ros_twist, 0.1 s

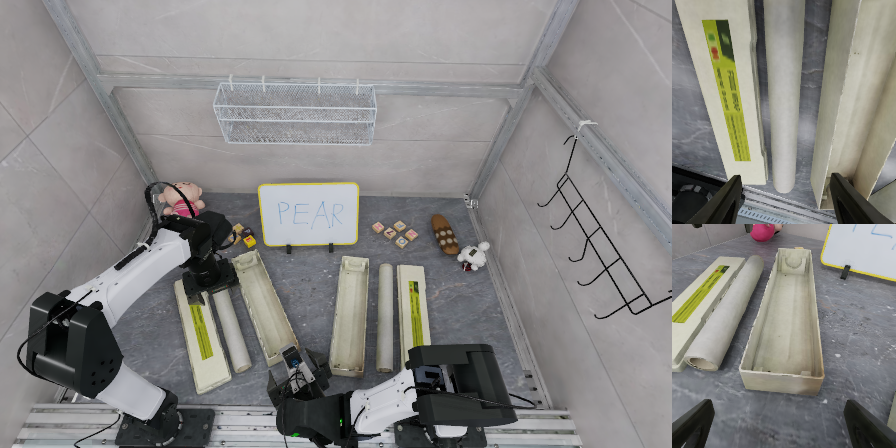R 119 35 76, 77 49 -41, 54 -84 0, 92. L 260 221 135, -3 1 -100, 45 -89 -2, 69. Camera -119 -53 869, 64 -2 -77, 0 -100 2

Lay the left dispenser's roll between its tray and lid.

right_twist: {linear: {x: 0.000, y: 0.000, z: 0.000}, angular: {x: 0.00, y: 0.00, z: 0.00}}
right_gripper: {position: 0.093}
left_twist: {linear: {x: 0.000, y: 0.000, z: 0.000}, angular: {x: 0.00, y: 0.00, z: 0.00}}
left_gripper: {position: 0.069}
